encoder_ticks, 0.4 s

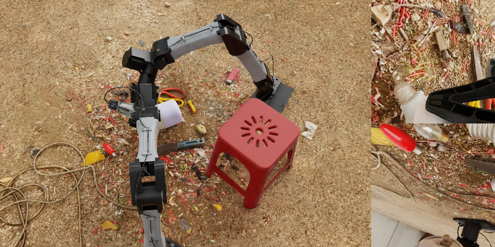R joints 37 119 98 -37 -40 103, 335 -6 142, -7 75 -65, -83 -41 -38, 33. L joints -56 110 93 -36 -15 -70, 321 9 161, 54 -33 -77, 18 -85 49, 42. Camera -252 659 1452, 27 -46 -85, -86 -50 0
2474,3408,3165,1624,1592,3223,33,1416,3298,3105,1638,1874,1253,42

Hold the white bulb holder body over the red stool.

2475,3402,3162,1629,1592,3223,24,1413,3288,3104,1630,1868,1254,53
